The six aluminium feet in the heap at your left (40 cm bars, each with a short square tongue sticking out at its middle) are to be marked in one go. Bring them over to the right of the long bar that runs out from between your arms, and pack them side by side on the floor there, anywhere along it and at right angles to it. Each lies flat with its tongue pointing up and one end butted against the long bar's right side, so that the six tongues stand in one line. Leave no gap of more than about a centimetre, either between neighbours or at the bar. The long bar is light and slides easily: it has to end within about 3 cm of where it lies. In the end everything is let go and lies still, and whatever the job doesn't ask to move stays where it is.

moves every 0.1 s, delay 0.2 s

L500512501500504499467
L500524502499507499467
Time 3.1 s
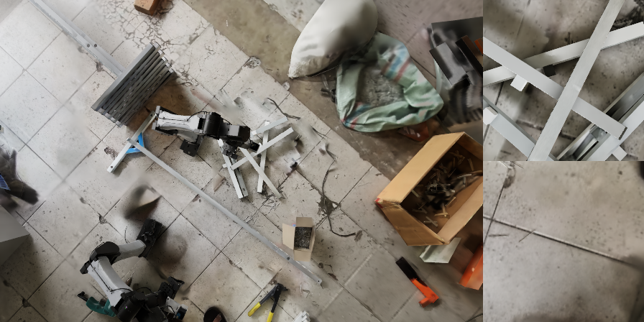C587 R428771122543588481459500409095 L501769277544587479456500410095

L500541503498513497483
L503547501497519493500
L506554499495524490500
L510556497494528488500
L513554496494529487500
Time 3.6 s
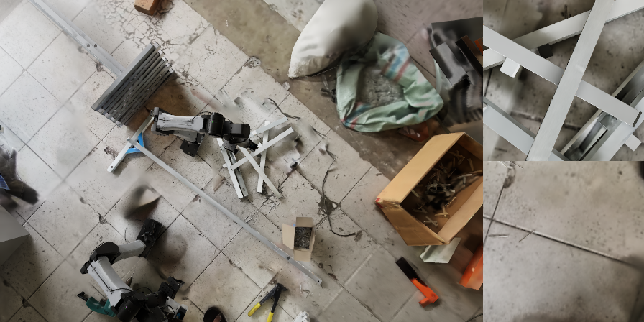C587 R428771122543588481459500409095 L498790280536589474447497415062

L514551494494529485500
L514537493494526485500
L513527493494522487500
L513509493495516489500
L510500493496510491500
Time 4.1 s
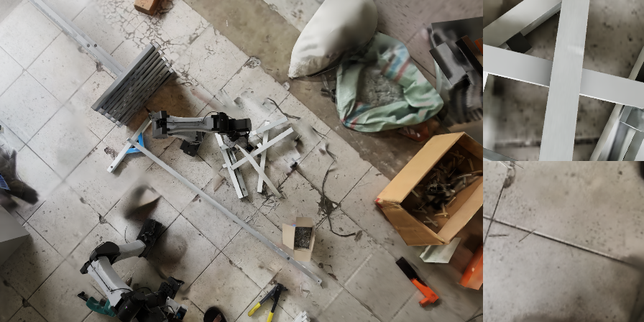C587 R428771122543588481459500409095 L499813281532586460426497433062

L506495493497507493500
L503496495497504496500
L500497495497503498500
L499497495497503499500
L499498496497502499500
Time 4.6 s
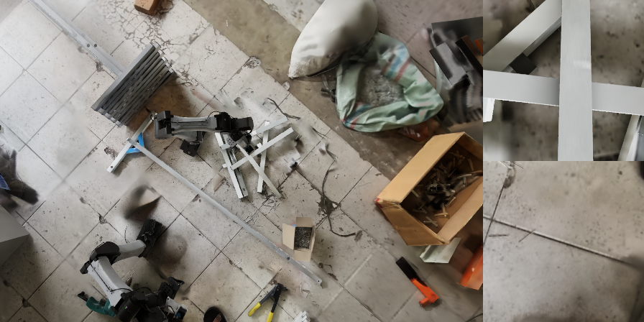C587 R428771122543588481459500409095 L501814280535583457421501439062

L499498498
hold
hold
hold
hold
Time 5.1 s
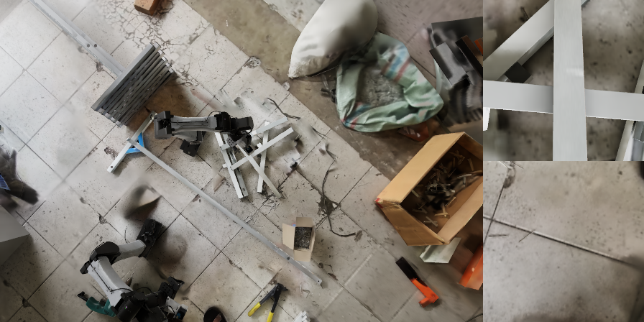C587 R428771122543588481459500409095 L501813279535582454420500440062

L500507498
L501515495
L503525491
L506529489502499500500
L511530489
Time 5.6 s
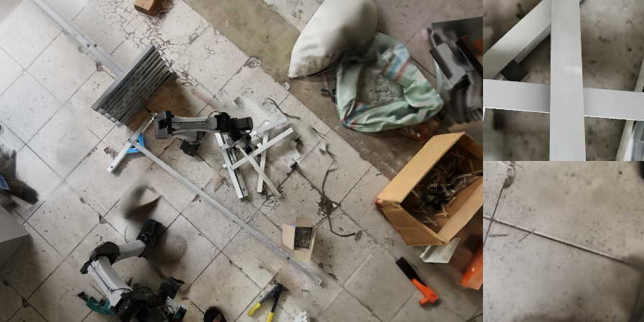C587 R428771122543588481459500409095 L500817278534582453419500441062

L515530491502497499500
L517527493502496498500
L517524493502496498500
L516518495502497497500
L515514497503497497500
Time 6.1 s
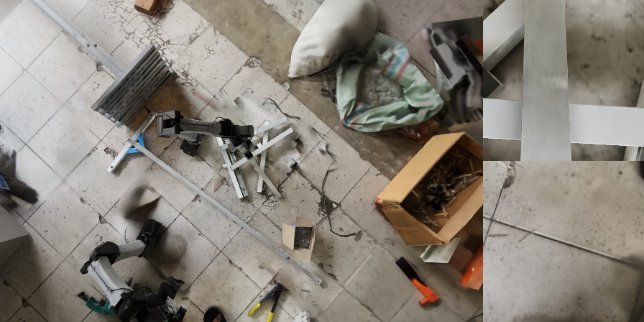C587 R428771122543588481459500409095 L502830273532582452418499442062

L511509500503497498500
L508506501502497499500
L505504502502497500500
L503505502502497501500
L502505502502497501500
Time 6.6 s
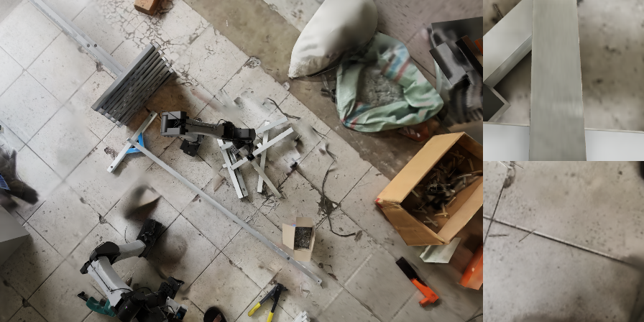C587 R428771122543588481459500409095 L505831272535581453419501442062

L502505502502497502500
L501505502502498501500
L501503501
hold
hold
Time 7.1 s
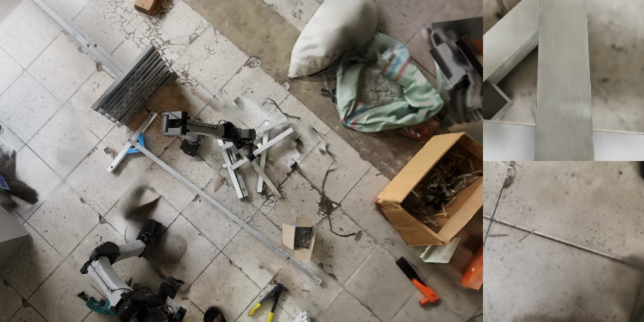C587 R428771122543588481459500409095 L505832272535582455420501440062

hold
hold
hold
R500500500500500500465 L500500500500500500460
R500500500500500500465 L500500500500500500460
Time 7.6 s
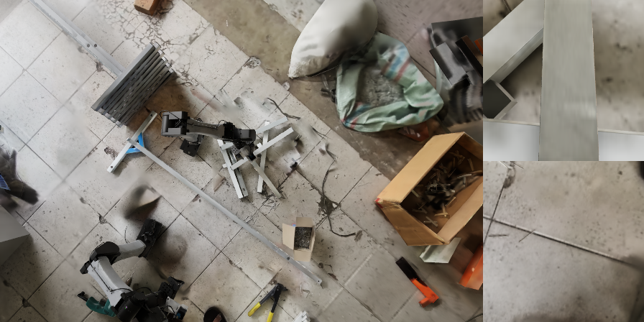C587 R428771122543588481459500409095 L505833272535582455420502440062

R500500500500500500481 L500500500500500500460
L500500500500500500475
L500500500500500500476
L500500500500500500476
R509503508501497495500 L500487500
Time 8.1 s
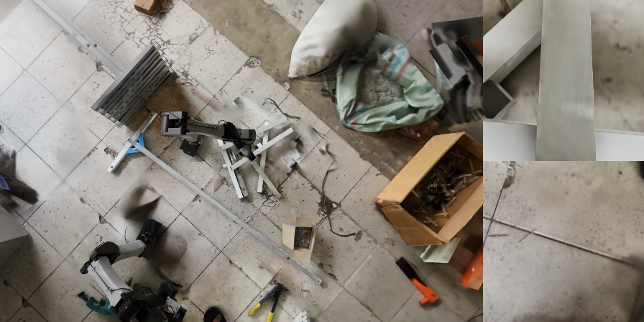C587 R428771122543588481459500409061 L505833272535582455420502440025

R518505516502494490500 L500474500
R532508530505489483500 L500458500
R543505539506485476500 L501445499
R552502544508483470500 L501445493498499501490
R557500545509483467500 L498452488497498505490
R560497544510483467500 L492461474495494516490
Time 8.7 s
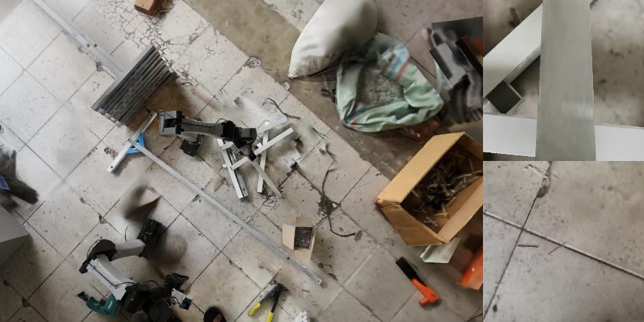C587 R437779132556582492471510405061 L506821273536583457421502439025

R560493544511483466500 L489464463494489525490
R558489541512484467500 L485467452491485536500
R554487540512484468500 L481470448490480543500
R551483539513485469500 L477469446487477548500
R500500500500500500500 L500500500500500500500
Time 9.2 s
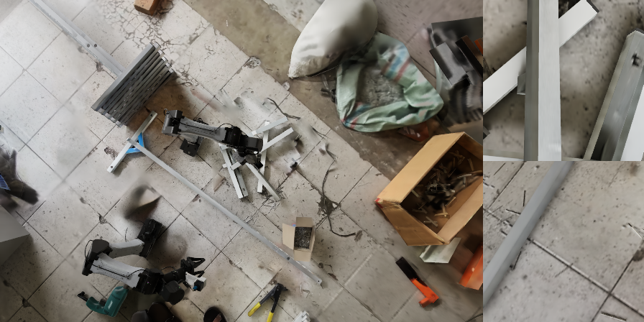C587 R457787149579559517498531405061 L506805254516586451431474433000

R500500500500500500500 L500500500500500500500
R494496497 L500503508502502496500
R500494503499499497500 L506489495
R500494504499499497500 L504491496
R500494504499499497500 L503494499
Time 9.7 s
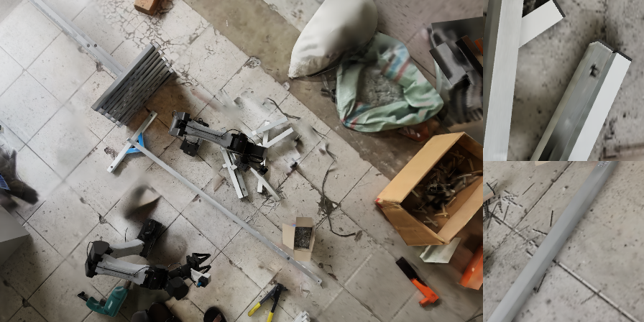C587 R459789150579558519499533406061 L505805252512586451434470431000

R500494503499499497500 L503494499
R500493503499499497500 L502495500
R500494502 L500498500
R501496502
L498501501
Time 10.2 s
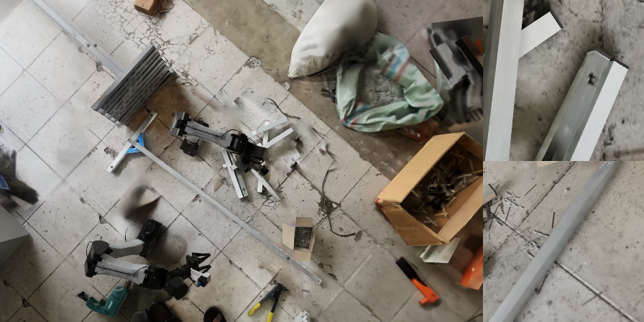C587 R459788150580556519500533405061 L506803251513586450433470432000

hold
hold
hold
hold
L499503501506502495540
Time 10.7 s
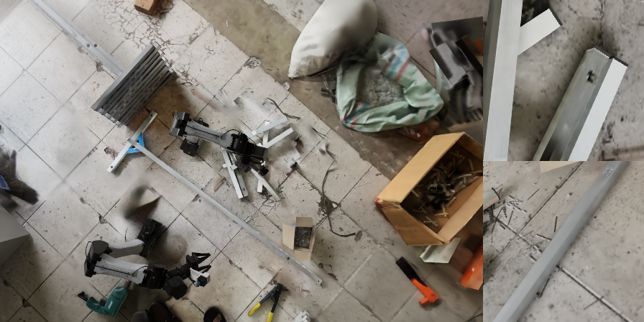C587 R459787150581555519501532405061 L506804251512586451434470431007

L498506502513504490540
L496512504522506482540
L496515507529508475523
L498516512533508469515
L504515514534508465500
L509517516532506464500
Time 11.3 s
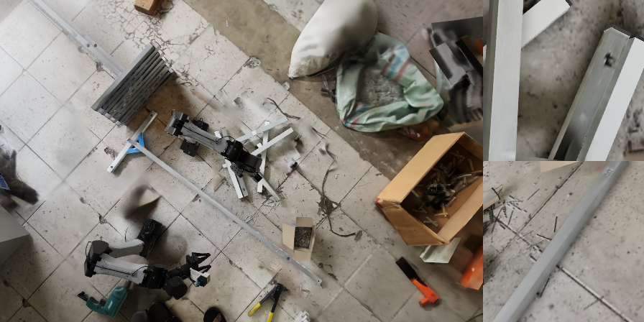C587 R459787150581555519501532405061 L501809250522593470423498436061

L513517516530505464500
L516514514522502470500
L518509511515500475500
L518499508507498481500
L515494505503498486500
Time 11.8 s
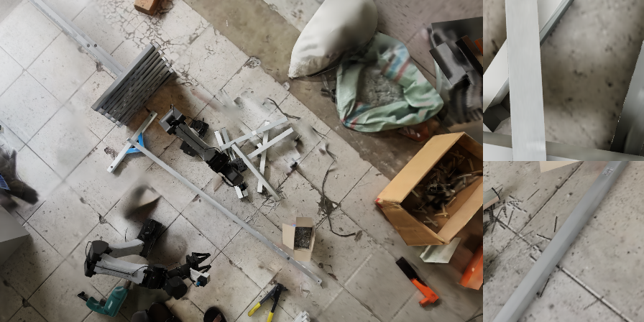C587 R459787150581555519501532405061 L499819253550587497422543454061

L511492503501498490500
L508493502500499492500
L505495503500499494500
L504495503500499495500
L503496503500499496500
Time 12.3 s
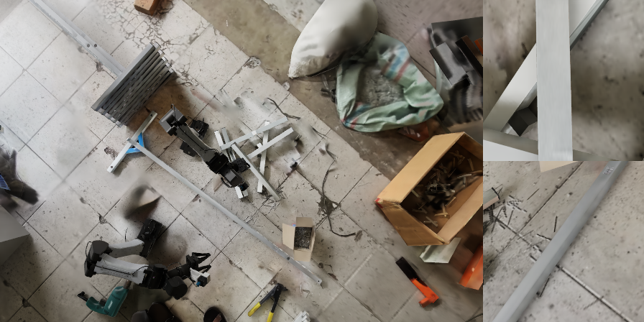C587 R459787150581556519501532405061 L502818254556583499427549454061

L502498501
hold
hold
hold
hold
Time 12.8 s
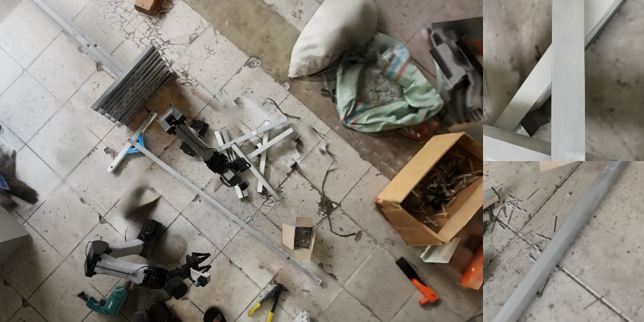C587 R459787150581556519501532405061 L503817254559581499429552453061

L503508502499500502500
L507515503499499503500
L512525503498499504500
L516533503496499506500
L518536501496500505500
L518534498496501504500
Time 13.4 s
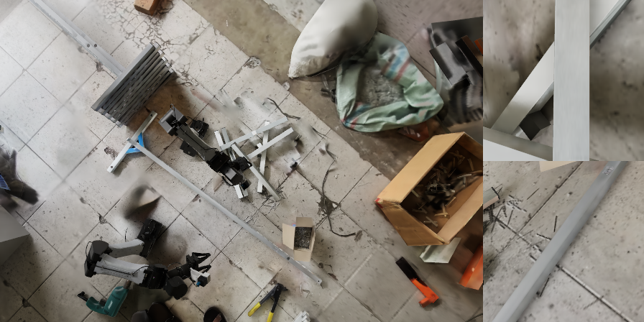C587 R459787150581556519501532405061 L506822256558582501429551452061

L518528494496502502500
L517525493496502501500
L514520494496502501500
L511516495497502501500
L507511495497502501500
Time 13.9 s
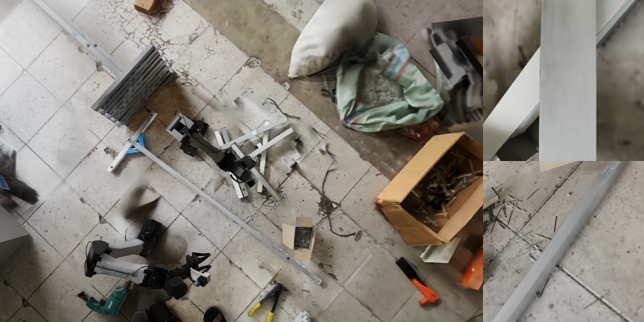C587 R459787150581556519501532405061 L511834257555583500427548451061

L504508496497501501500
L502507498
L500507499
L500507499499501503500
L499507499499501503500
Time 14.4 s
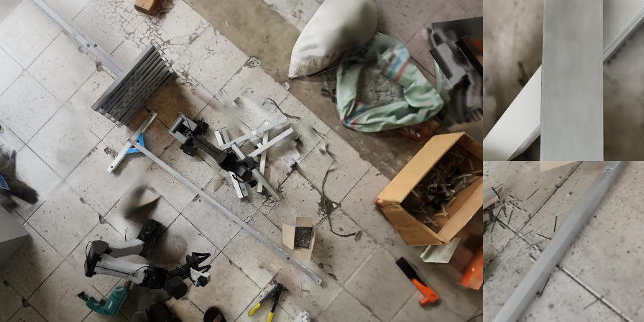C587 R459787150581556519501532405061 L513834256557582498428548450061

L499506500
L499503500
hold
hold
hold
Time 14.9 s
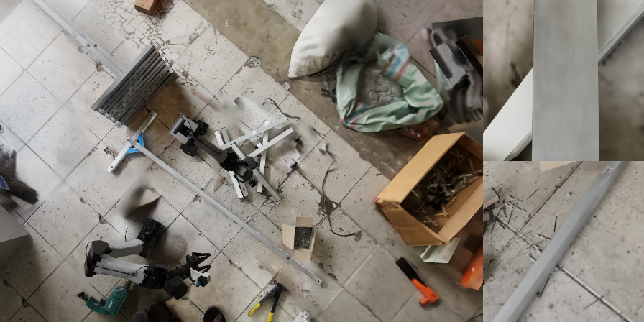C587 R459787150581556519501532405061 L513836256555584496426546450061

hold
hold
L500500500501500500460
R499500500 L500500500501500500460
L500500500501500500460
L500500500500500500475
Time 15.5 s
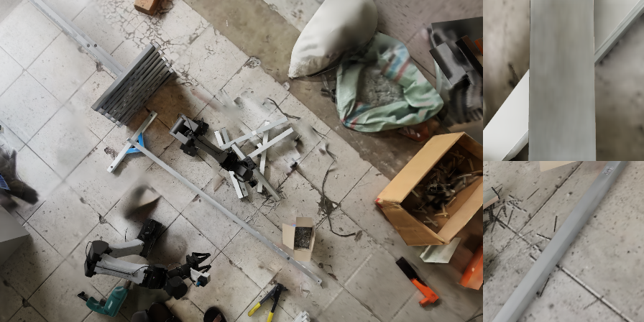C587 R459787150581556519500532405061 L513836256555584496426546451025

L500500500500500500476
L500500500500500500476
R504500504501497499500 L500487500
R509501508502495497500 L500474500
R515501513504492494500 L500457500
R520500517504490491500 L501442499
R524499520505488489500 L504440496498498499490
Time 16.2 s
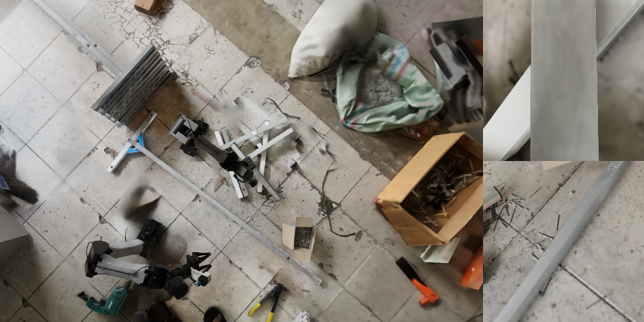C587 R461788152580555523503534406061 L512834256552585498425545452025

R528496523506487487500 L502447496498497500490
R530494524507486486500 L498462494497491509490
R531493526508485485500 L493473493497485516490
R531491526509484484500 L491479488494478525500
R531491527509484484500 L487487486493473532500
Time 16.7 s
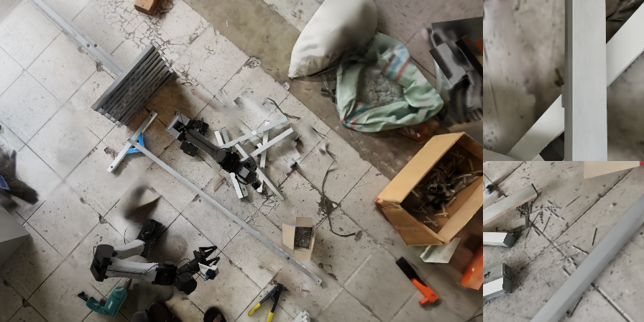C587 R470792159580545539521540411061 L516814253551586498427542446000

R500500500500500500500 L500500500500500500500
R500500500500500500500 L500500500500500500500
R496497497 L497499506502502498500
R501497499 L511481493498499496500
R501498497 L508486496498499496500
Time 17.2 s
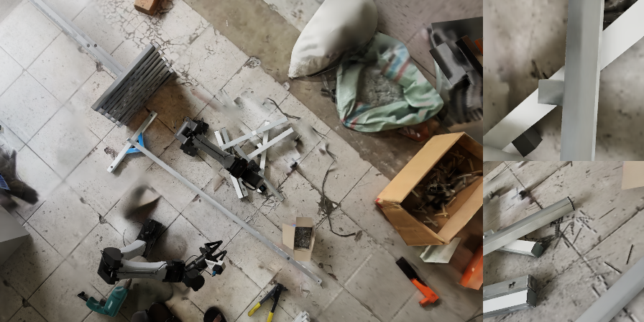C587 R474793164579540548529544415061 L517814249539592500427530438000

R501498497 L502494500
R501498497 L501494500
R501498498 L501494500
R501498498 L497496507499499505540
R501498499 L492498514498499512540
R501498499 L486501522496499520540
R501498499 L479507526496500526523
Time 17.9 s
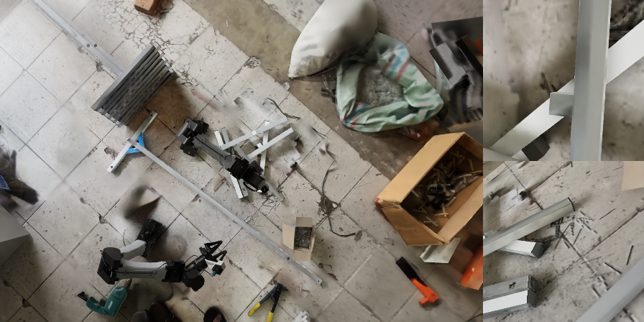C587 R474793164579539548529544415061 L518812250538592499428529437039

L475510522496502527516
L473509516496503525500
L477506506496504518500
L482503501497504512500
L487502498498504507500
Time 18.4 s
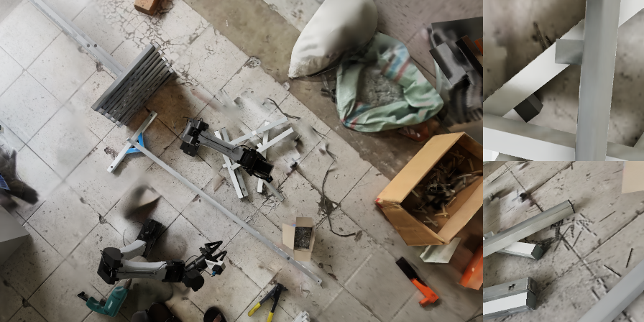C587 R475793164579539547530543415061 L515814260515599497426509433062

L491501498498503505500
L493501498498502504500
L494501498498502504500
L495501499499501503500
L497501499
